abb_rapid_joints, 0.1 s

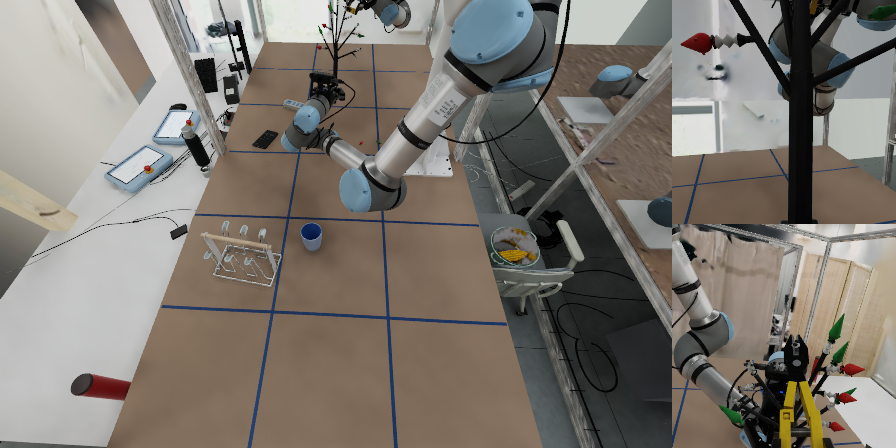R joints 48 -76 137 -33 113 15, 359 -141 575, 33 90 -27, 94 -29 20, 31. L joints -45 -136 -72 -209 -137 -34, 421 18 369, -26 -95 -17, -96 26 0, 16. Camera 373 1108 1006, 2 -57 -82, -100 -4 0
T_ROB_R: MoveAbsJ [48.2,-76.5,137.3,-32.9,112.9,14.8], vmax, fine, tool0;
T_ROB_R: g_MoveTo 30.6;
T_ROB_L: MoveAbsJ [-45.4,-135.8,-71.7,-209.2,-137.1,-33.6], vmax, fine, tool0;
T_ROB_L: g_MoveTo 15.5;

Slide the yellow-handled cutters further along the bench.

T_ROB_R: MoveAbsJ [48.1,-76.5,137.4,-33.5,113.0,14.4], vmax, fine, tool0;
T_ROB_R: g_MoveTo 0.2;
T_ROB_L: g_MoveTo 0.0;
